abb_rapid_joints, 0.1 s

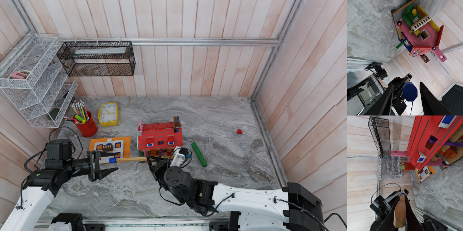R joints 72 67 37 15 30 95, 197 16 238, 75 62 -23, -15 -18 -97, 9. L joints -2 47 37 -36 54 -100, 203 158 211, 37 -83 -42, 80 6 59, 52. Camera -124 -62 877, 64 -1 -77, -1 -100 0
T_ROB_R: MoveAbsJ [72.3,67.2,37.2,14.6,30.2,94.8], vmax, fine, tool0;
T_ROB_R: g_MoveTo 9.3;
T_ROB_L: MoveAbsJ [-2.0,47.4,37.2,-36.1,54.2,-100.0], vmax, fine, tool0;
T_ROB_L: g_MoveTo 51.6;

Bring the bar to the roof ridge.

T_ROB_R: g_MoveTo 0.0;
T_ROB_L: MoveAbsJ [-2.3,47.7,37.3,-34.4,53.5,-101.1], vmax, fine, tool0;
T_ROB_L: g_MoveTo 52.3;
